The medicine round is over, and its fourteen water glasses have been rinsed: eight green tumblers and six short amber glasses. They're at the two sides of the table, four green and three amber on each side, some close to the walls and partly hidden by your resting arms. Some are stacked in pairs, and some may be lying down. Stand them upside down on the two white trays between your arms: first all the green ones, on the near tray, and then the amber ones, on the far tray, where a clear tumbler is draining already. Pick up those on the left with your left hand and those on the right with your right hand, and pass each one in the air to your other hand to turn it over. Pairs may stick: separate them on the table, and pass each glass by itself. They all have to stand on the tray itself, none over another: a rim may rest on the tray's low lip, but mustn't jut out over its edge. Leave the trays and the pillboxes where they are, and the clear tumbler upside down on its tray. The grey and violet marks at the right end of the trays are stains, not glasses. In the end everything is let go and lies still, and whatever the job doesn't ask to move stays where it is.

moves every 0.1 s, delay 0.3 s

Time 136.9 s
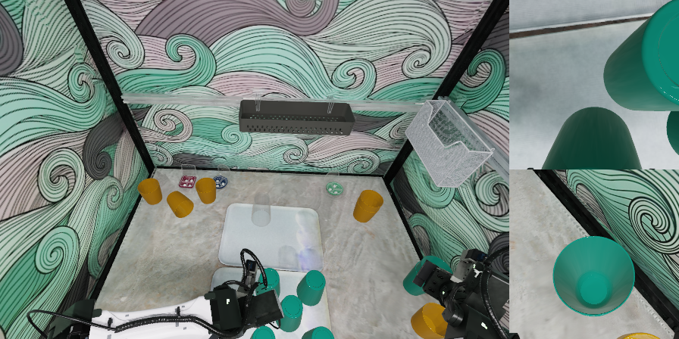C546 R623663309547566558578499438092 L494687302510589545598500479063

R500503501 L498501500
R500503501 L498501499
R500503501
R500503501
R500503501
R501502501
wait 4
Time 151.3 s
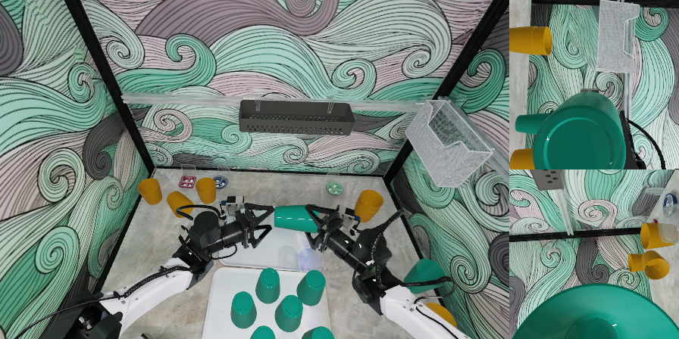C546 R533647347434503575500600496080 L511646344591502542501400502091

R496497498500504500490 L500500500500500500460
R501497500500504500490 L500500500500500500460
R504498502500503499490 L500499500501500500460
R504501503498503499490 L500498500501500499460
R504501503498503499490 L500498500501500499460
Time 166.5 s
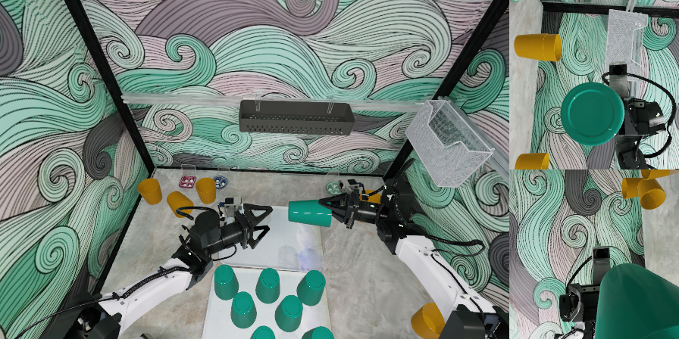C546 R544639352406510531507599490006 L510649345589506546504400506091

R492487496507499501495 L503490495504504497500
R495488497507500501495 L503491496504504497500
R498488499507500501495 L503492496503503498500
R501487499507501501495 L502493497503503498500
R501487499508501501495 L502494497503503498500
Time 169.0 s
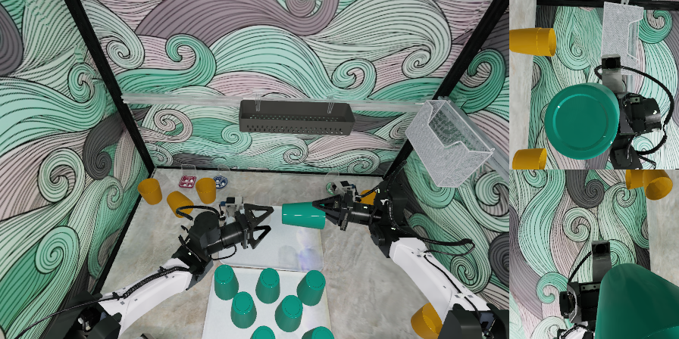C546 R540639351405508529505599489006 L511647344590504543502400504091

R501489498504500500495 L500496500
R501489498504500500495 L500496500
R501489498504500500495 L500496500
R501489499504500501495 L500496501
R497491495503500502495 L500497501
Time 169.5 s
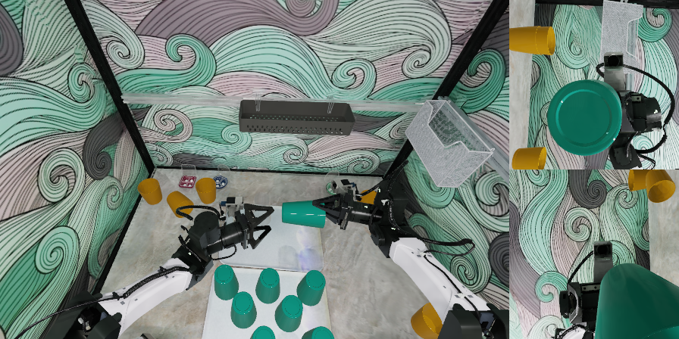C546 R540639351405508529505599491006 L511647343590503543502400503091

R492493491501500503495 L500497501
R482494485500500503495 L500498501
R474495482 L500498501
R471493483 L500498501
R473492486502502502495
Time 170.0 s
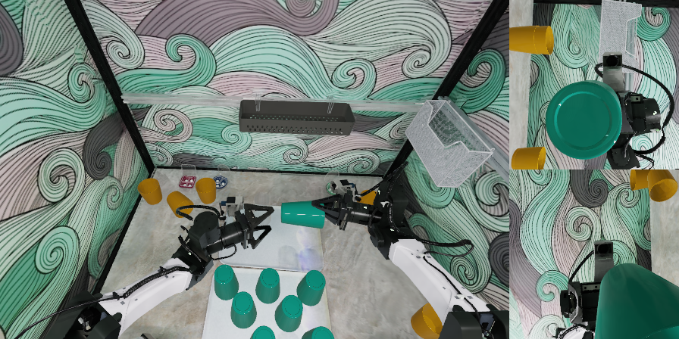C546 R538639349404507528504599490006 L511646343591503542502400503091

R479493491502503502495
R484494494502504502495 L500498501
R492494498502504501495 L500498501501500499460
R498493500502504501495 L500498501501500499460
R501495501502503501495 L500495500502500499460
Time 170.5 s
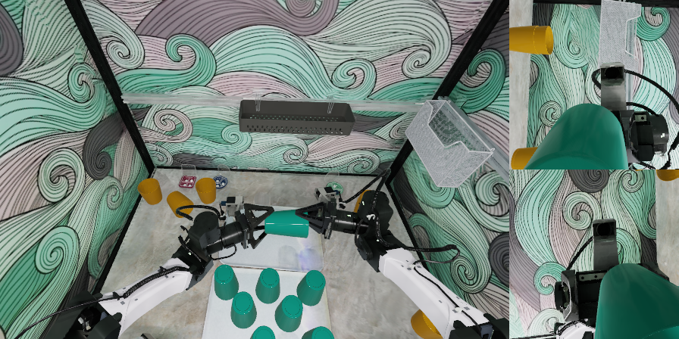C546 R526639343403506525504599490006 L511646343591503542502400503091

R500498501 L500493499502500499460
R500498501 L500493499502500499460
R500498501 L500493499502500499460
R501498501500502501531 L500493499
R501498501500502501531 L500493499
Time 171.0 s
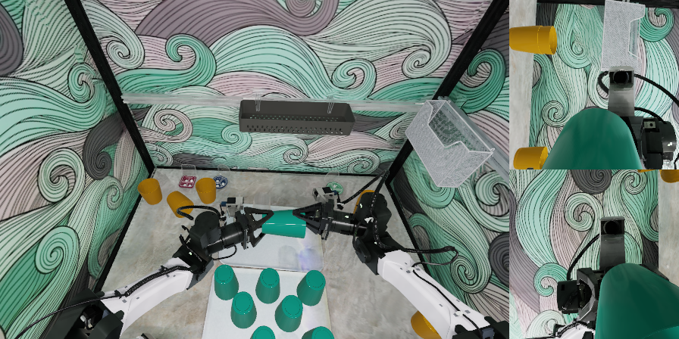C546 R525638343404506526504600492006 L511648344591504542502400504064

R502498501500502501522 L500493499
R502498500 L500493499
R513499498 L489493497
R523498497 L479494494503500501490
R535500497501501498500 L475495487504501506490
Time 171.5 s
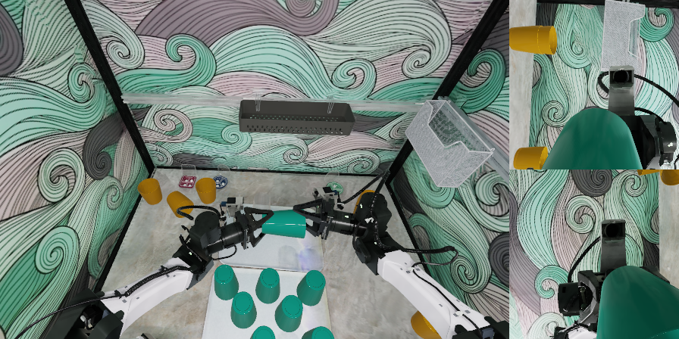C546 R525638343404505528503600491035 L511648344591504542502400504064

R544502499502502495500 L477502479503503512490
R541506498502501493500 L485510476501505515490
R537510500503501488500 L487517472500506520490
R535511504505502483500 L487521469500506524490
R535514507506504479500 L485519466501507527490
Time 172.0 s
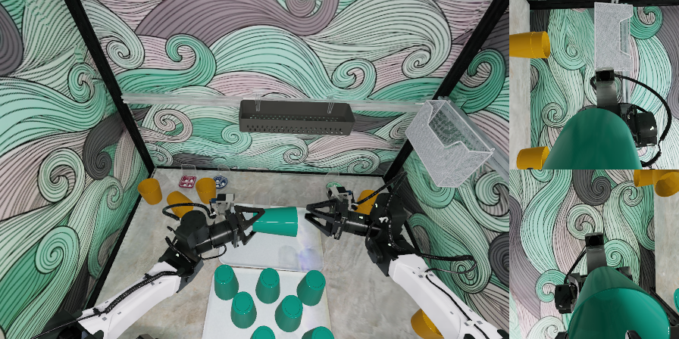C546 R536638344406507533505600493035 L504642341591503542505400496064

R535523508505505477500 L484515463503507528490
R536533509502507476500 L484517462503507529490
R537535510502508475500 L483521461502507530490
R538531511503509475500 L482524461501507531490
R538527513505509475500 L482524460501507531490
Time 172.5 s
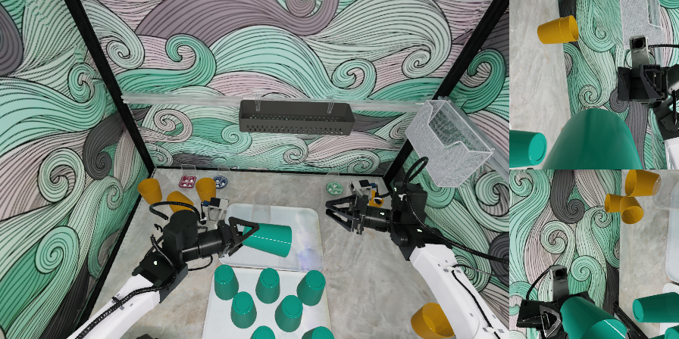C546 R550638347412523541526597501035 L499642330590522538529405486064

R539525514505509475500 L481523459502506531490
R540524516505509475500 L479522459502506532490
R541523517505509475500 L477521460502505532490
R541522517506509475500 L475520462503505532490
R542521517506510475540 L473521462503504532490
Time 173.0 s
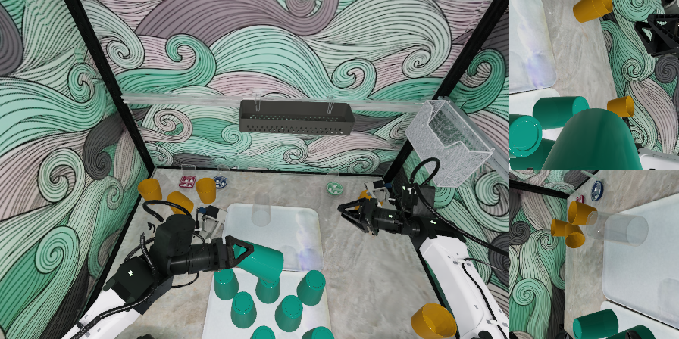C546 R563648351428545553554584501035 L493643316583545533554420474064

R543520518506510474540 L471520463503504532490
R543519519506510474539 L470518465504503533490
R544520520507510474519 L469517467505502533490
R545521521507511475510 L467517468506501533490
R546523520507511475500 L465518471506499533490
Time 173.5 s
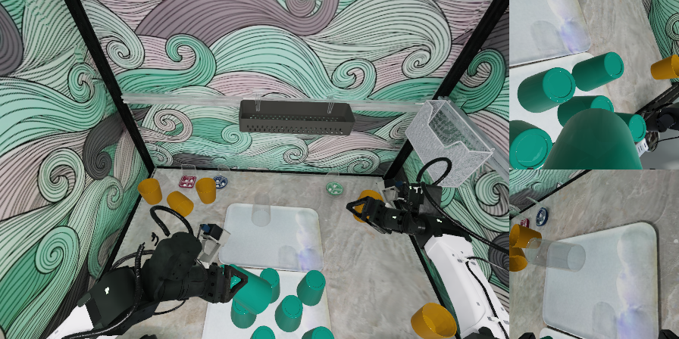C546 R576655356451560563577564499078 L488644301569566530572443460064

R546523520507511475500 L464524475506497533490
R546521521507511475500 L464530478507496534490
R542520522507510477500 L467542489507494529490
R537518522506510479500 L470547499507492523490
R534517521506509481500 L473553506507492518490
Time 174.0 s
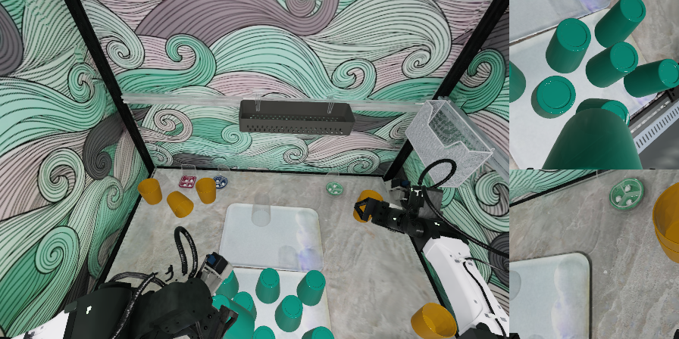C546 R590661361478565573592538494092 L483646285551581529578471444064

R525511516505507486500 L477539507506493513490
R522511517504506488500 L485535506505496509490
R520512519504506488500 L490536507505496506490
R520516521504506488500 L491545506505497507490
R515516515503504491500 L491536505504498507490
